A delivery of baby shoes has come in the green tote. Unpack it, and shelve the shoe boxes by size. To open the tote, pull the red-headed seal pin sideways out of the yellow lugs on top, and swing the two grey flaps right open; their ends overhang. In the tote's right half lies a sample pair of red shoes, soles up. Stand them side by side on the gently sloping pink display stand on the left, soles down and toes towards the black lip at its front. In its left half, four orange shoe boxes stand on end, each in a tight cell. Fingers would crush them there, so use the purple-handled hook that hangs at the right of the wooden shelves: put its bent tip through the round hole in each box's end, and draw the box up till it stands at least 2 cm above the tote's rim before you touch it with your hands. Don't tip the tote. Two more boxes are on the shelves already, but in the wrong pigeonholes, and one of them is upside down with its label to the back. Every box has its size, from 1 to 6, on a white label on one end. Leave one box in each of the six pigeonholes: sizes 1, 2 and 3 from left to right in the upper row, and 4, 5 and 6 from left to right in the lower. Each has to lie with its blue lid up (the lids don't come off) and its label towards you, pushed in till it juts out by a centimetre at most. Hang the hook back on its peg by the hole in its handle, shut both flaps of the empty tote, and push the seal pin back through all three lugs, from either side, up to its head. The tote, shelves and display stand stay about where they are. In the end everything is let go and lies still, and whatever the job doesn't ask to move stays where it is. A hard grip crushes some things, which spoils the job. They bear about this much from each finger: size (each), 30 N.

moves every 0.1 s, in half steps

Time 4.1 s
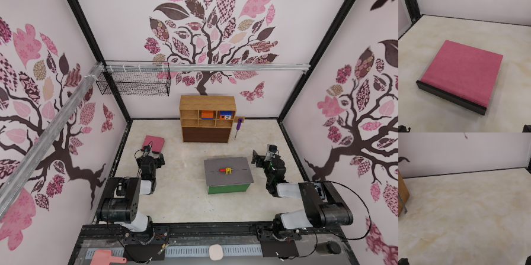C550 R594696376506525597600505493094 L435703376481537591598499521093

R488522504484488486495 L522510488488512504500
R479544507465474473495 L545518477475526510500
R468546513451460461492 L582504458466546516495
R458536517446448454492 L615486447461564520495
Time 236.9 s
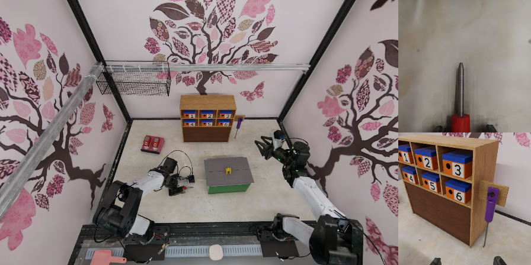C550 R578660371444514582583499556043 L483723331546589507516499401035

L501500506502500500492
L501500504502500500492
L500500502500500500492
L500498502500500500492
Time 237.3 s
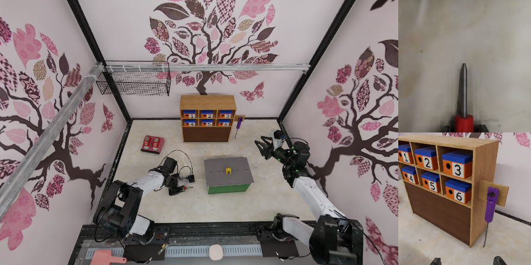C550 R578660371444514582583499556043 L483723332546589508516500401021

L500500500500500500492
L500498500500500500492
L500498500500500500492
L500498500500500500494
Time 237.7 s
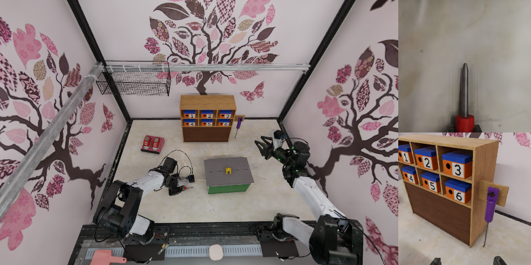C550 R578660371444514582583499556043 L483723332546589508516500401013

L500500500500500500494
L500498500500500500495
L500500500500500500495
L497482492496500501506
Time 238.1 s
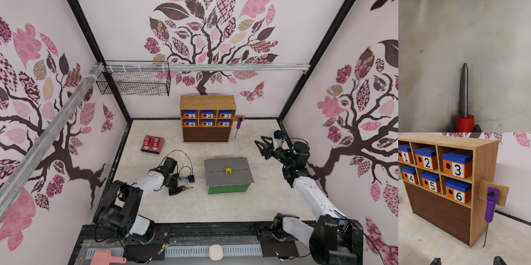C550 R578660371444514582583499556043 L483723332546589508516500401013

L493464483490500504500
L501424484492502501500
L511388490495504497500
L532368507498506490500
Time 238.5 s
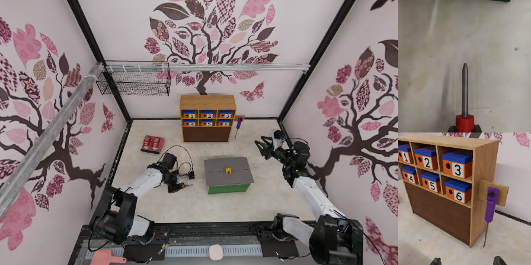C550 R578660371444514582583499556043 L483711333546588507516499401013

L547368513495508485500
L562380520495508483500
L573390523493508483500
L591422526494504487500
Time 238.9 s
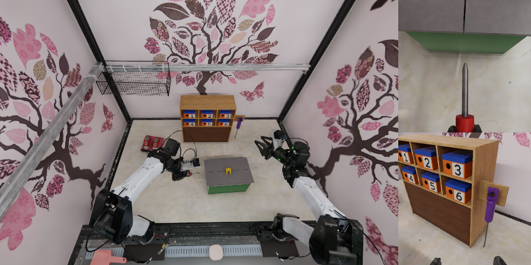C550 R578660371444514582583499556043 L493691340554583508511503401013

L608444527496500490500
L616478516497498494500
L618494516
L600506518502494500500
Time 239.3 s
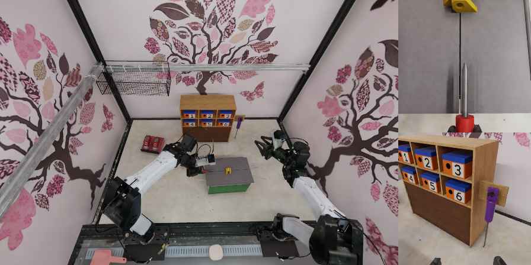C550 R578660371444514582583499556043 L511688341557582502506499400013

L583508523504492499500
L560508521506494499500
L549506516506496499500
L531500517508496499500
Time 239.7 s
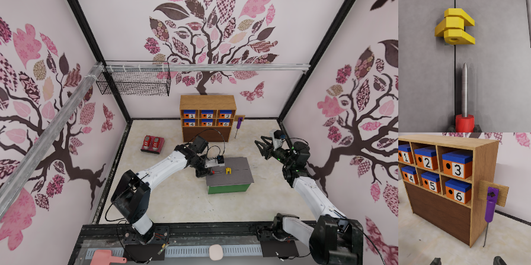C550 R578660371444514582583499556043 L520691341557582501506497400013

L521496517508494499500
L512496514506494501500
L510496513506496501500
L510496513506496501500
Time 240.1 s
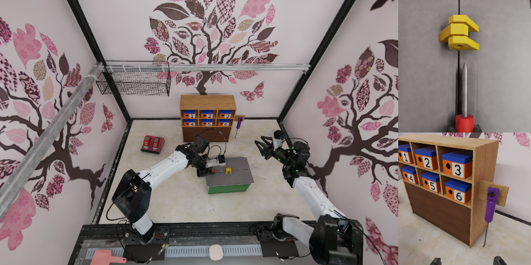C550 R578660371444514582583499556043 L521691341557582502506498400013

L510496513506496501500
L508496511506496499500
L506496509
L503496508
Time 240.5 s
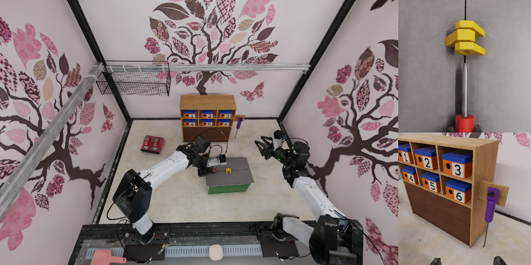C550 R578660371444514582583499556043 L522691343557582505508500400013

L500498502
hold
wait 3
L506498499
L514500500
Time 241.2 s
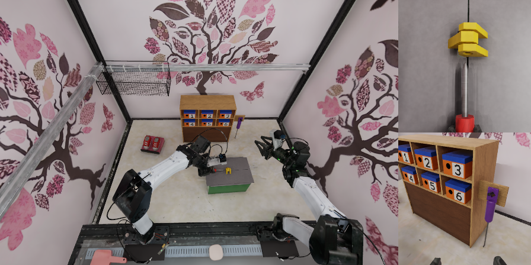C550 R578660371444514582583499556043 L523691343557582505508501400013

L522500498
L524500498500502500500
L516502501
L509502503
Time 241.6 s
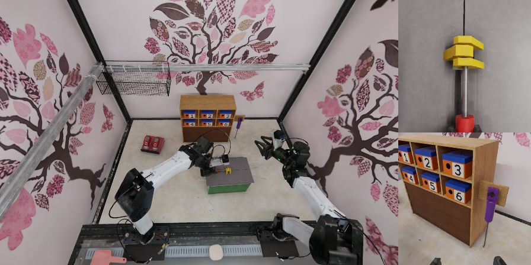C550 R578660371444514582583499556043 L525691342557582505508501400013

L504500501
hold
hold
L504500501
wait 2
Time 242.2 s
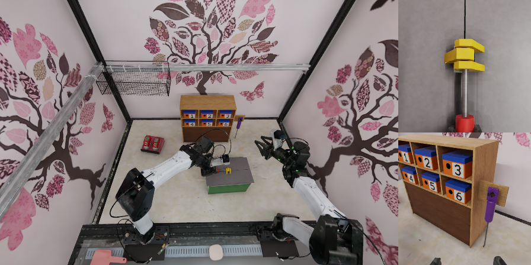C550 R578660371444514582583499556043 L526691343557582505507501400013

hold
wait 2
L511500502
L523500504498498502500
L535500504
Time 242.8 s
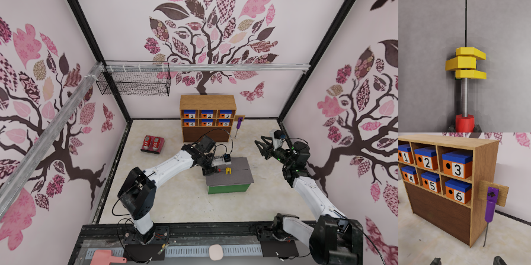C550 R578660371444514582583499556043 L529691343557582505507501400013

L539500504
L533500501
L531500501498500500500
L516500499
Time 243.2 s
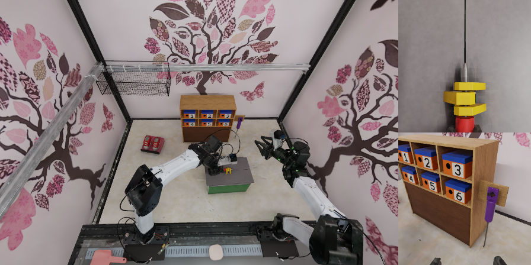C550 R578660371444514582583499556043 L535691344557582504507500400013

L508500499
hold
hold
L502500500500500500527
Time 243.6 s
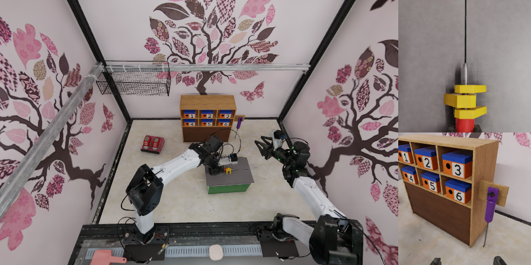C550 R578660371444514582583499556043 L535691344557582504507500400013

L502500500500500500527
L502500500500500500517
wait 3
L483490497498500502500
L469480495497500505500
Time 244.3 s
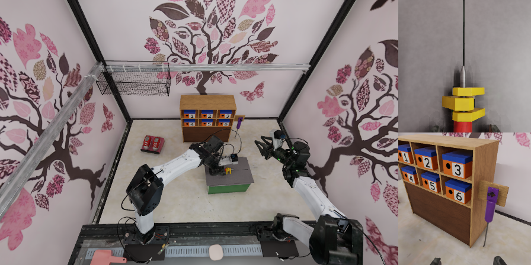C550 R578660371444514582583499556043 L536690343557582504507500400039

L466452491
L466424491
L475412496502500498500
L483416497505502495500
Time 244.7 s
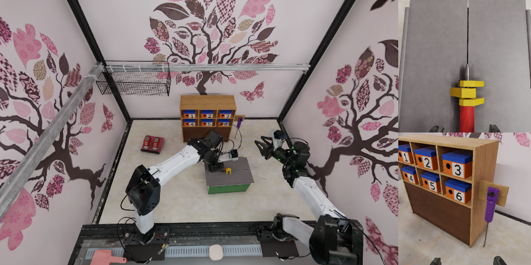C550 R578660371444514582583499556043 L534684344556583504508499400039

L482446491
L484468488
L482482487
L484482488
